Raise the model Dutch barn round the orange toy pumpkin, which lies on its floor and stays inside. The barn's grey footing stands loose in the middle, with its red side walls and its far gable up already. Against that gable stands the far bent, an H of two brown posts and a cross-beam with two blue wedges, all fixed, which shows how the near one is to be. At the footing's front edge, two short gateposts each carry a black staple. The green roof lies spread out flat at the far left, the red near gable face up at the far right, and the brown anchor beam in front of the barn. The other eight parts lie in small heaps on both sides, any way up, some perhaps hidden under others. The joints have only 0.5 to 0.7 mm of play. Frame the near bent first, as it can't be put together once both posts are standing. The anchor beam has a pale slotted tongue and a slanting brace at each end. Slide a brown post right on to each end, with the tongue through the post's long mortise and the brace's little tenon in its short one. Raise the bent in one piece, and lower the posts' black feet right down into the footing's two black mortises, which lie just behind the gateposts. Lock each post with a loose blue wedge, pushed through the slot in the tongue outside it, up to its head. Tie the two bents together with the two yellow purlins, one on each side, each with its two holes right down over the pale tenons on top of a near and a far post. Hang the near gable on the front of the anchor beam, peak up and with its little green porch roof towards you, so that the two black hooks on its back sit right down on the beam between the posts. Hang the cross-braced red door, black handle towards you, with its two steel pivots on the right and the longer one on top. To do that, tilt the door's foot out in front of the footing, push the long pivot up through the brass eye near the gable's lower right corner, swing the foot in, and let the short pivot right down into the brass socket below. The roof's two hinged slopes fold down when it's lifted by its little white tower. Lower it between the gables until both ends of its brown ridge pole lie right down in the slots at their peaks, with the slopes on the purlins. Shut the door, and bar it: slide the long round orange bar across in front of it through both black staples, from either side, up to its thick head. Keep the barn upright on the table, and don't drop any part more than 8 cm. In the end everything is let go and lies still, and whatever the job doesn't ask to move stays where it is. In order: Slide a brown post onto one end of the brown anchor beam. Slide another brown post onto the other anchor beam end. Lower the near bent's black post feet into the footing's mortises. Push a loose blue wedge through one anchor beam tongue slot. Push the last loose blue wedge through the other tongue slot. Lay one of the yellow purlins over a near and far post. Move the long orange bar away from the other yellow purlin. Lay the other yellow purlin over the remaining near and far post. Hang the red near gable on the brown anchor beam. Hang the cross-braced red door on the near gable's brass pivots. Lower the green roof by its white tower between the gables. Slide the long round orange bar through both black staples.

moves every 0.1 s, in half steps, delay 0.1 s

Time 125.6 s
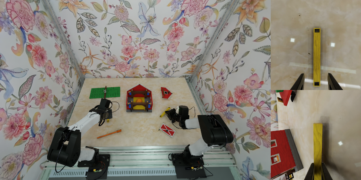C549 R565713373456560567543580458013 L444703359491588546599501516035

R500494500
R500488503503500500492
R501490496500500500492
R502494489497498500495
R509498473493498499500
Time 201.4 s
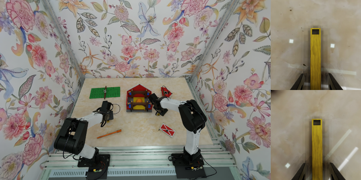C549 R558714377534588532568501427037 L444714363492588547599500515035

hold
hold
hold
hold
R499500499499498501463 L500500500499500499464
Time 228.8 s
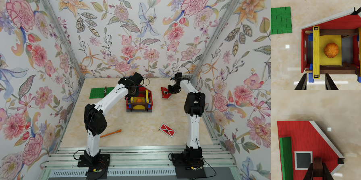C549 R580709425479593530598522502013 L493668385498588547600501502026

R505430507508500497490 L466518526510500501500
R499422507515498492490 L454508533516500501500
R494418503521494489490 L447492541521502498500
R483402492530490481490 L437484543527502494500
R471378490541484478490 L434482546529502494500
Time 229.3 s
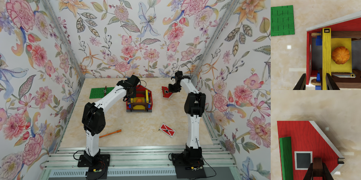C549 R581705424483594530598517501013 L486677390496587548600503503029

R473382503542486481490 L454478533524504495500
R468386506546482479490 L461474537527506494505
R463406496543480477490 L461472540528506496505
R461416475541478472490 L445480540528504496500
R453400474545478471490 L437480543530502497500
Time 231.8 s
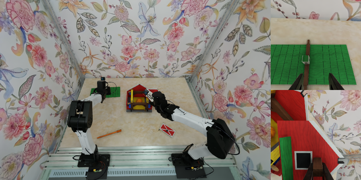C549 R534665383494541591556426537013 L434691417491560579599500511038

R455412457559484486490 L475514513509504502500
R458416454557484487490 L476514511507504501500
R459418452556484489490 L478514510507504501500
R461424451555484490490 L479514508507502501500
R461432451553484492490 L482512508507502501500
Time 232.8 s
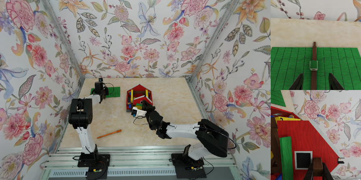C549 R514664365472506596520403512013 L428696420490558581599500512038

R484474482523490505490 L490506508507502501500
R490480493519492506490 L490502508507502501500
R494480497515494508490 L492500509507502501500
R496472499513494509490 L492500506507502501500
R501472501512496511490 L492500506506502503500
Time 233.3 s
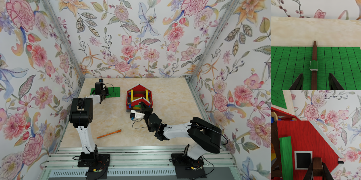C549 R511667364468502595514401507013 L428699421490558581599500512038

R503474506511498512490 L490500508506502503500
R502478507509498511490 L490502508504502501500
R505478510509498511490 L492504509504502501500
R506474511508498512490 L492500509507502501500
R506470511509500514490 L491496510507502501500
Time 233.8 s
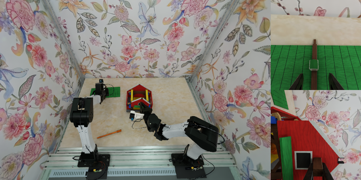C549 R511669365467502595513401507013 L428701421490559580599500512038

R505468507509500514490 L491490510507502501500
R503466503509498514490 L490488508507502501500
R503462503511498515490 L490488508507502501500
R503460503511498515490 L490488508507502501500
R504460501511498515490 L490488508507502501500
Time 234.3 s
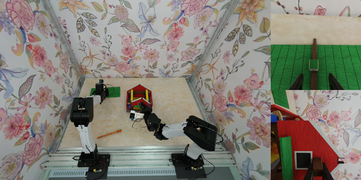C549 R511670366468503595512401507013 L427701421490559580599500512038

R503464500509498514490 L492488506507502501500
R501472499508500510490 L497492506
R501480499505500507490 L503496503
R503486500
R503492500 L503504497
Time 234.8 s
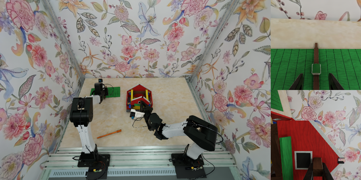C549 R511667366467497594518402503013 L426700423490556582599500511038

R503494500 L501504496
R501494499 L501506496
R501496499 L501506496
L501506496
L500506497
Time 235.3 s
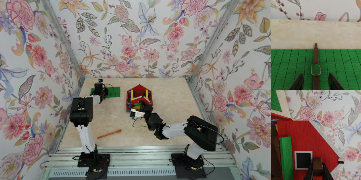C549 R511665366467496594519402503013 L426699423491556583599500511038

L501506496
L501506496
L500504497
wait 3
R496504507500498500490
R495506514500496500490
R496510526
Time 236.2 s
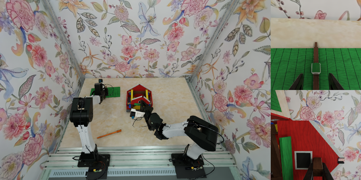C549 R511665367467496594519402503013 L426700422491556582599500511038

R495512533
R492518530500498500490
R490520523
R489522515
R491520510
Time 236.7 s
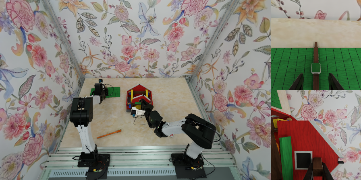C549 R512668371467497594517402503013 L426700422491556582599500511038

R492516512
R492512512502500504490
R492516509
R489516506
R494528503500500500490
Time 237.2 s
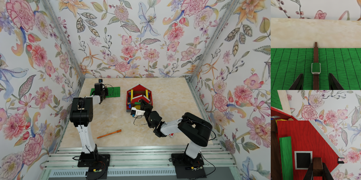C549 R512670372467497594518402503013 L426700422491556582599501511038

R499536499499500499490
R503538500
R508538500497500494490
R510546501495500485490
R510552501493500478490
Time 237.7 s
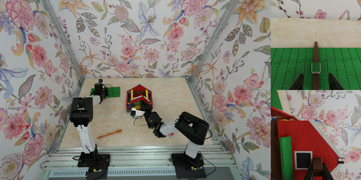C549 R512672372466495594519402502013 L426700422491556582599501511038

R501548501494502473490
R496544502494502473490
R492540500494504473490
R493538502493504478490
R493538505495504479490
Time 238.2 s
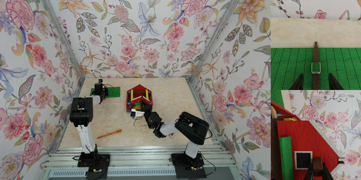C549 R511673372465496594511401500013 L426700422491556582599501511038

R492538503495504479490
R492536503496504480490
R487534502499504483490
R490536505498504487490
R492538509497504489490
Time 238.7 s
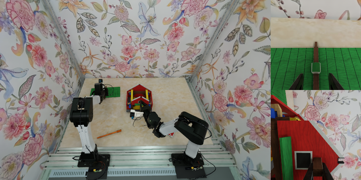C549 R510674372466498594504400499013 L426700422491556582599501511038

R496536507494504492490
R496536504494502492490
R496536504494502492490
R496536504494502492490
R496536504494502492490
R496536504493502493490
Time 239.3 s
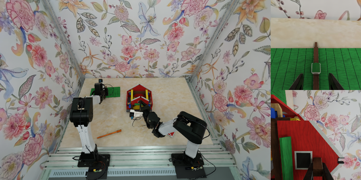C549 R510674372466497594503400498013 L426700422491556582599501511038

R496534504493502493490
R497534503493500493490
R497534503493500493490
R497534503493498493490
R497534500493498493490
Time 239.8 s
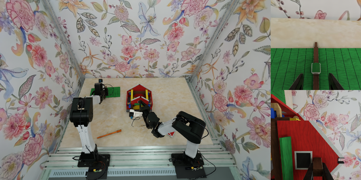C549 R509674373468496595503400497013 L426700422491556582599501511038

R500522503493498496490
R503510503494498497490
R503504503493498499490
R504496504494498500490
R504490504
R504484504496500504490
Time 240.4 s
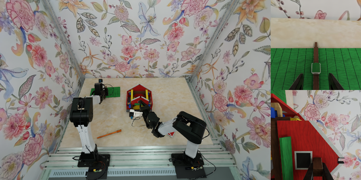C549 R510674373467498594502400498013 L426700422491556582599501511038

R504482504497500506490
R504482504499500507490
R503480503499500507490
R503478503500500506490
R503472500499500507490
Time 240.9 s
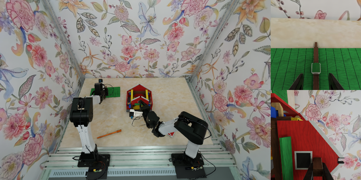C549 R510674373467500594501400500013 L426700422491556582599501511038

R501466499499498510490
R507468495498498514490
R512470489498500520490
R515466489498500526490
R516464488497500530490
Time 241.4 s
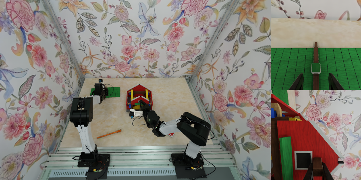C549 R510673372467501594503400502013 L426700422491556582599501511038

R518464486497500527490
R518464484498500526490
R516470482500500518490
R513476480502502513490
R509480478502502510490
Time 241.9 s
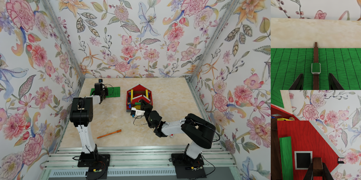C549 R512669371467499594514401504013 L426700422491556582599501511038

R507482477502502507490
R510480480502502507490
R510478480502500507490
R505478483503500508490
R496480486503500508490
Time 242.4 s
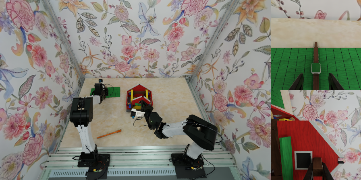C549 R512668368467499594514401504013 L426700422491556582599501511038

R495482488503500508490
R497482492503500508490
R500482494503500508490
R501482496503500508490
R501482496503500508490
R501482496503500508490
R501482496503500508490
R501482496502500507490
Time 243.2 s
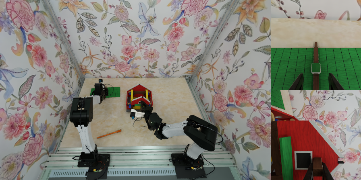C549 R511668367467499594515401504013 L426700422491556582599501511038

R501484499502500507490
R501486499
R501490499
R500494500
hold
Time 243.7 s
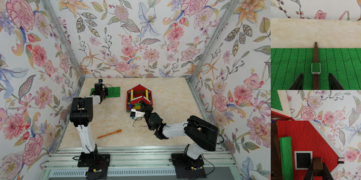C549 R512666367467497594517402503013 L426700422491556582599501511038

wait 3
R494500516501498501490
R490502532502498504490
R491506540
R494520543
R497534533
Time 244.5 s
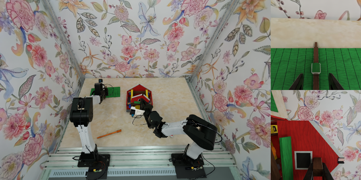C549 R511664370468494595521402501013 L426700422491556582599501511038

R495536523500498497490
R494536516
R494534513
R496526513
R496522513
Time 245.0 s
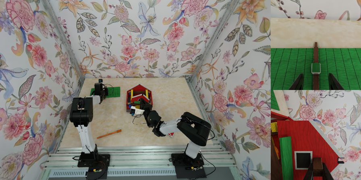C549 R511669373468495595521402501013 L426700422491556582599501511038

R499532507497498494490
R500546503495498493490
R502552504495498490490
R504558504494498489490
R509564505492498482490
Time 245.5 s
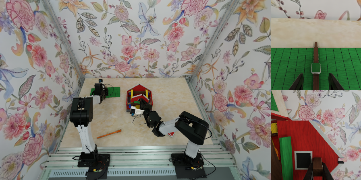C549 R511669373468493595523403500013 L426700422491556582599501511038

R514566505492498476490
R504560504491500468490
R494552503494500465490
R489546503495500463490
R488542505497500468490
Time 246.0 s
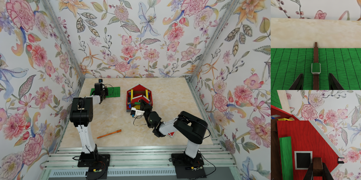C549 R511672373467495594517401501013 L426700422491556582599501511038

R488540505497502468490
R488538505499502472490
R488538505499502475490
R493538502499502477490
R499540499498500482490
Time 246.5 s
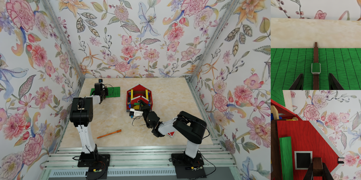C549 R510674373467497594507400499013 L426700422491556582599501511038

R500536500496500483490
R500534500496500486490
R500534500496500486490
R500534500496500486490
R500534500496500486490
R500534500496500486490
R500530500497500489490
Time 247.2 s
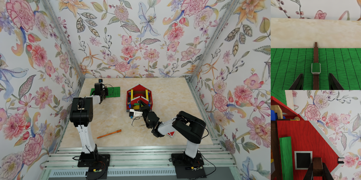C549 R509675373467498594504400499013 L426700422491556582599501511038

R501526499495500490490
R503524500495500490490
R503518500497500494490
R503506500
R503504500
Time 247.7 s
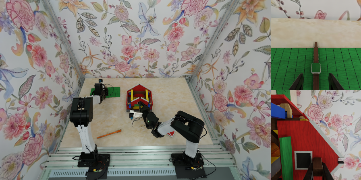C549 R509678373467500594500400500013 L426700422491556582599501511038

R503504500
R503504500
R501504501
R501504501
R500504500
R500504500
R500504500
R500504500
R500504500
R500504500
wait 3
R501494499500500503506
R501482499
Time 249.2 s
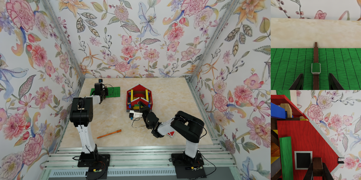C549 R509678373467500594500400500013 L426700422491556582599501511038

R503482500502500504514
R504482501503500503508
R508486500501500501512
R510486498504502501506
R511486491504502501507
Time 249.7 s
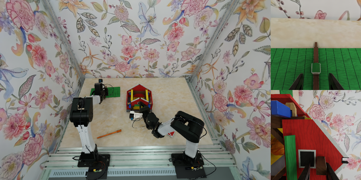C549 R510680372466502594499400502026 L426700422491556582599501511038

R509480487504504501500
R510478474504506501500
R512478465503508500500
R510476453501506499500
R506474449500504497500
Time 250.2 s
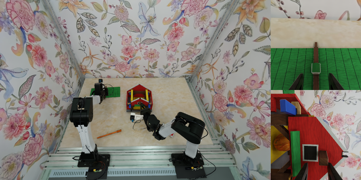C549 R511681368467503594498400502031 L426700422491556582599501511038

R505476450495500493500
R508470456494500492500
R518484459484496485500
R525502461476492476500
R538518467467490470500
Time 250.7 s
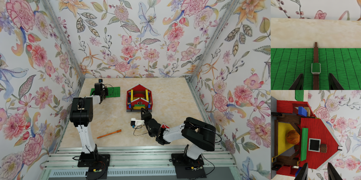C549 R513680359466512593490401509031 L426700422491556582599501511038

R545528468461488465500
R546530467460488464500
R551530465460488464500
R549522464461486465500
R546510464463484469500
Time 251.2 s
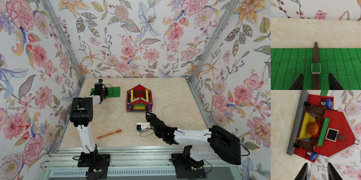C549 R522686352466540585469410530031 L426700422491556582599501511038

R545500465463484472500
R545498462465484473500
R545498462465484473500
R546500461466482472500
R546498461466482472500
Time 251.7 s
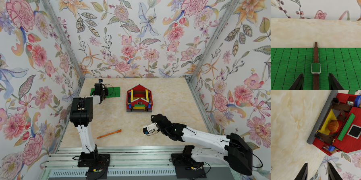C549 R533689347471565571453426548031 L426700422491556582599501511038

R546494461466480472500
R546492461467478470500
R546492461467478470500
R546494461467476470500
R548496462467476470500
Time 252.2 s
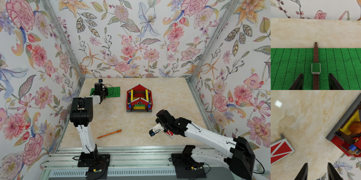C549 R543691341482583552439449560031 L426700422491556582599501511038

R549500461466476472500
R549500461465476471500
R548498462466478472500
R546496464466478472500
R542496468469478475500
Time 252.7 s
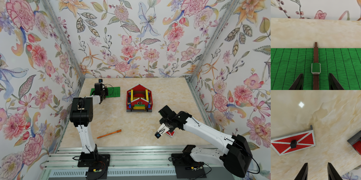C549 R553694336496595531428475565031 L426700422491556582599501511038

R538494473472480477500
R530494479478482483500
R526494483482484487500
R518496489487486491500
R511496494491488495500
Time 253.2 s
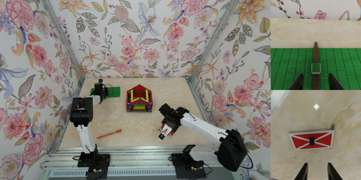C549 R559697333508598516423496564031 L426700422491556582599501511038

R506496497494490497500
R501498499497490500500
R501500499497490500500
R501502499499490501500
R501506499499492501500
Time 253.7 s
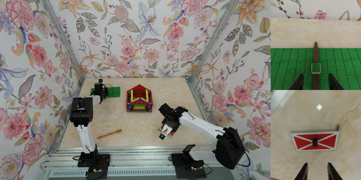C549 R561699333510599514422499563031 L426700422491556582599501511038

R500506497499492501500
R501504496497492500500
R503502494497492500500
R503498494497492500500
R503496494497492500500
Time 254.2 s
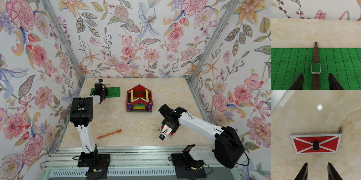C549 R561701333510599513422500563031 L426700422491556582599501511038

R501494496499492501500
R501492496499492501500
R500492494499492501500
R500490494499492501500
R500492494499492501500
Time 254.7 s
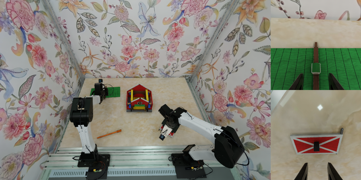C549 R561702333510599513422500562031 L426700422491556582599501511038

R501492496499494501500
R500492497
R501494499
R500496500
R499496501
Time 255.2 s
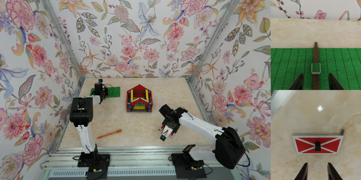C549 R561701332509599512420500560031 L426700422491556582599501511038

R497496503
R497496503
R497496503
R497498503
hold
hold
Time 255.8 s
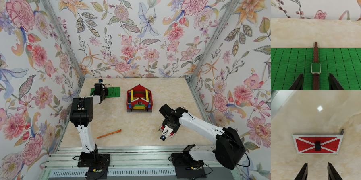C549 R561701332509599512420500559031 L426700422491556582599501511038

hold
R495508506503500503500
R489520512504500504500
R492532512
R495544506
R501548499
R503546497496500499500
R503540497
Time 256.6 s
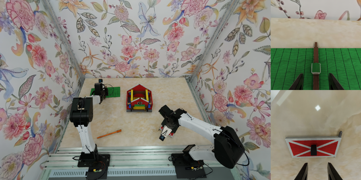C549 R560704334507599514420497559031 L426700422491556582599501511038

R503538497
R504536496
R506534497
R506532497
R507532495
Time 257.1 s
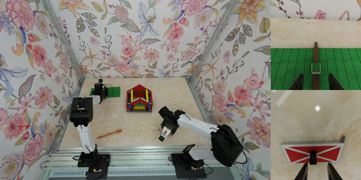C549 R560708334507599514420497560031 L426700422491556582599501511038

R507532493494498497500
R509532490493498496500
R508526491493498496500
R508522491496498496500
R508520491
